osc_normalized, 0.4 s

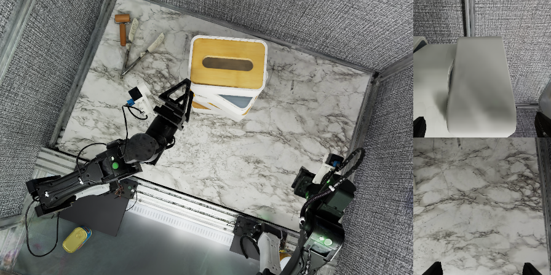R 251 -331 317, 56 -3 -83, -6 -100 0, 65. L 332 72 493, 97 -23 -1, 1 2 100, 93. Camera 167 -29 1199, 10 3 -99, 31 -95 0

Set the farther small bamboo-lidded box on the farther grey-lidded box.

[0.000, 0.000, 0.000, 0.000, 0.000, 0.000, -0.40, -0.211, 0.053, 0.009, 0.000, 0.000, 0.000, -1.00]
